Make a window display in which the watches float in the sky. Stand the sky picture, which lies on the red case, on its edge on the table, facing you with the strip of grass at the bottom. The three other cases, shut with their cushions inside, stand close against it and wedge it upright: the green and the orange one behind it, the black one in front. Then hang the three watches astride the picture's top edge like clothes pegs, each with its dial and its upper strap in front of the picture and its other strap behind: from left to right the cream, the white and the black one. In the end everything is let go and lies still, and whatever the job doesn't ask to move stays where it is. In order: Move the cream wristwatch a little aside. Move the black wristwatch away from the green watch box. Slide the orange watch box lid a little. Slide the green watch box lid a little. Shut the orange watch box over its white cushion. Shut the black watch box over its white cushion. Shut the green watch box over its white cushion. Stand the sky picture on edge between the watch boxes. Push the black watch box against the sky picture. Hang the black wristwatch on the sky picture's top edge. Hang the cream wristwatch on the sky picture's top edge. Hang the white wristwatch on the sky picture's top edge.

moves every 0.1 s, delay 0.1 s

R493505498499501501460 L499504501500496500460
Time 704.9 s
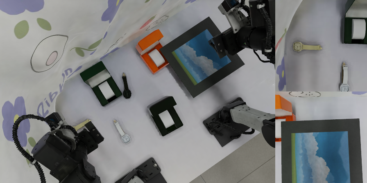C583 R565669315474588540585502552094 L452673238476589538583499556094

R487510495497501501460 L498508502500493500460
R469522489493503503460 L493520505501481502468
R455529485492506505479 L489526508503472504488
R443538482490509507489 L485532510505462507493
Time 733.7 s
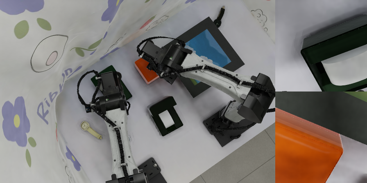C583 R523716296494599509581511443067 L478725265495600507477492597067

R584490501491501514500 L514477489493507495500
R584501499492497516500 L518463489492511495500
R573507494495494518500 L532467489490525496500
R565508494498492520500 L543478487488536496500
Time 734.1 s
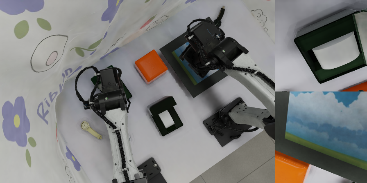C583 R551708301480597512574523436067 L479715269495599511482488598067

R556508493502493521500 L551492484485544497500
R549507492504493521500 L550496485485547498500
R542508489506494520500 L548497488485549499500
R537507488507494521500 L546500489485549500500
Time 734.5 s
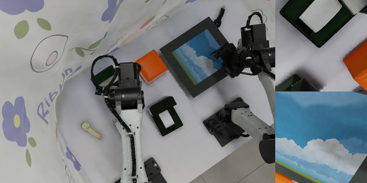C583 R577708303468592521565538434067 L493705270496599512522489597067

R533507488510496522500 L544505490484548501500
R531505490512497523500 L541509490483546501500
R529505492517498524500 L536511489483541501500
R528506496520499526500 L531512489484537502500
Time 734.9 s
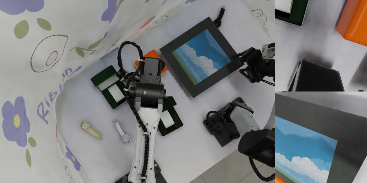C583 R596710300461585534555551434067 L507699272498599512563491577067

R525511499525500527500 L526515487485530501500
R523513502531501528500 L523517487485526501500
R513516504535504527500 L516519487485519501500
R507517507538507527500 L513520489486515501500
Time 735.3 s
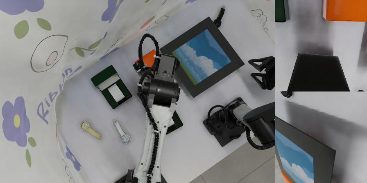C583 R611716298449570550539571441067 L514696272499599511582494557067

R495514509537510523500 L508521489486510501500
R493510511536514520500 L506521489487506500500
R491504511531516515500 L505522490487504500500
R493500510526517513500 L504522490487504500500
